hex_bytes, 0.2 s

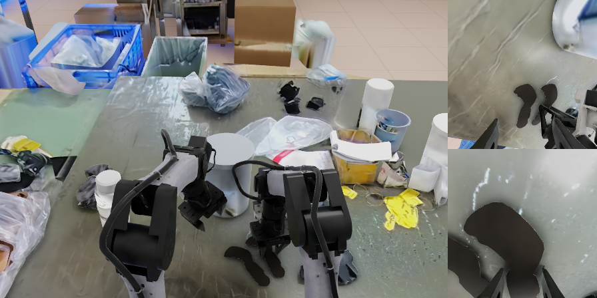R 122 844 684, 0 100 -2, 97 0 26, 38. L -35 737 696, 23 95 21, 69 -31 66, 55. Camera 856, 0 59 80, 100 0 0

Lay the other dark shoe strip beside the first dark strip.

8168007FA7FF8097FEA2C800800800800800800662
